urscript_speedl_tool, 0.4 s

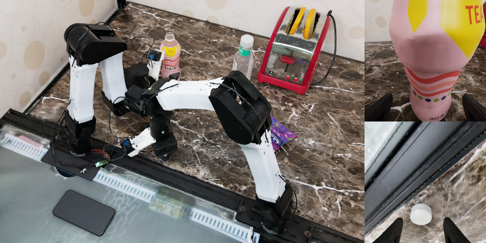R -62 899 598, 0 100 0, -38 0 93, 53. L -61 858 900, 49 20 85, 87 2 -50, 93. Camera 929, 0 79 62, 100 0 0

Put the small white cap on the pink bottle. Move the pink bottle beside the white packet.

speedl(in_tool([0.000, 0.000, 0.012, 0.00, 0.00, 0.00]), a=5) # right
rq_move(116) # right
speedl(in_tool([0.002, -0.001, 0.031, 0.00, 0.00, 0.00]), a=5) # left
rq_move(0) # left
